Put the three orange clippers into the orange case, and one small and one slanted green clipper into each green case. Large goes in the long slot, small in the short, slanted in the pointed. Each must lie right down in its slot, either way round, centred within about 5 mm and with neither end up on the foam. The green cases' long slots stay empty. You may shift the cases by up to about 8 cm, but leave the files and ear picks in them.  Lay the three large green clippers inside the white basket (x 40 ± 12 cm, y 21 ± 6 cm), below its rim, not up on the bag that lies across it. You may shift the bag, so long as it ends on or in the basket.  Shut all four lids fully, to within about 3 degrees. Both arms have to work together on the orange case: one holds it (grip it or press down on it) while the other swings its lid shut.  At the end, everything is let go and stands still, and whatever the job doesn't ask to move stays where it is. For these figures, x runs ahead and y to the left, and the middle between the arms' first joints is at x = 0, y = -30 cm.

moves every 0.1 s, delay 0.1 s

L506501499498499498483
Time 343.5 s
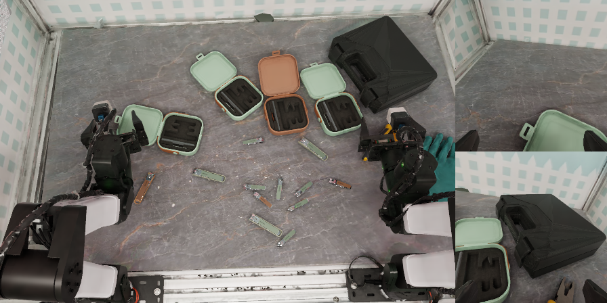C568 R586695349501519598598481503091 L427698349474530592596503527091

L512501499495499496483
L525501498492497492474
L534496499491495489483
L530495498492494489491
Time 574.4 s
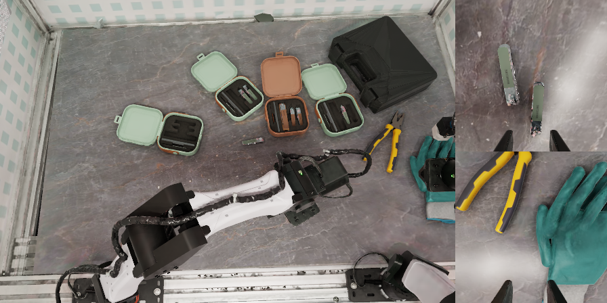C568 R606698315497594534600501506030 L534713301514598513550504414032

L505506494497502497500
L506505494497502497500
L505507494497501498500
L505508495497501498500
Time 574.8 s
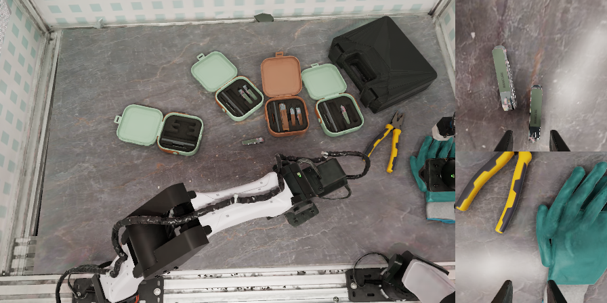C568 R606698315497594534600501506030 L534715301516598513550504413032

L504507495497501498500
L504506494497501499500
L504504494497501499500
L504504494497501499500
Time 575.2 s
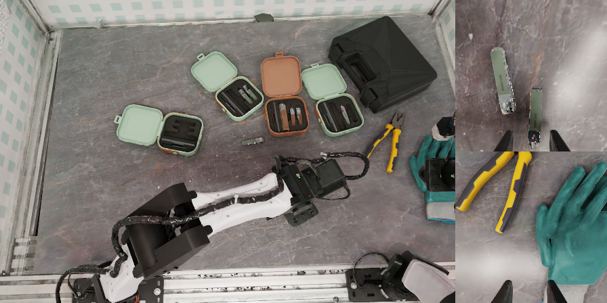C568 R606698315497594534600501506030 L534716301516598513550504413033

L504504494497501499500
L504504494497501499500
L503504495
L502503496
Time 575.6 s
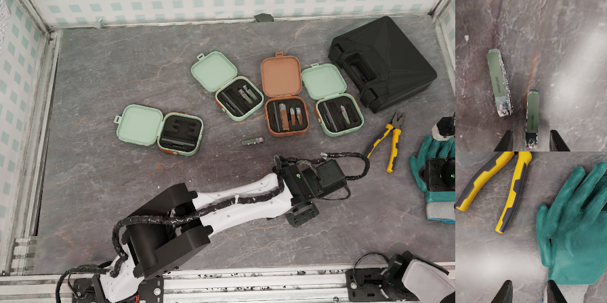C568 R606698315497594534600501506030 L535716300517598512549502413033

L501501498
hold
hold
hold
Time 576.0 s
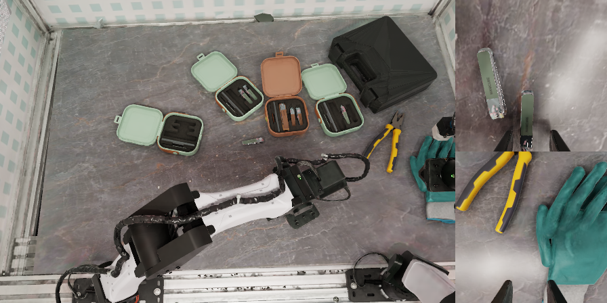C568 R606698315497594534600501506030 L535717299517598511549501413033

hold
L500499500500500500473
L500499500500500500473
L500499500500500500487
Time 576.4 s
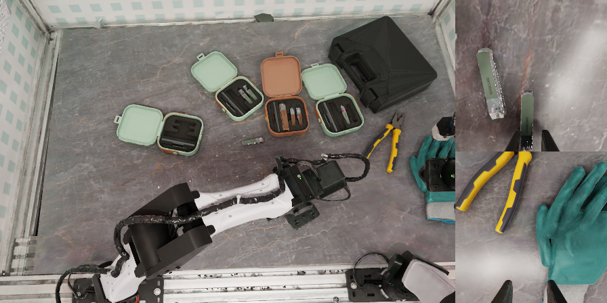C568 R606698315497594534600501506030 L535717299517598510549501413014

hold
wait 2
L500493500
L500488500
L500473500
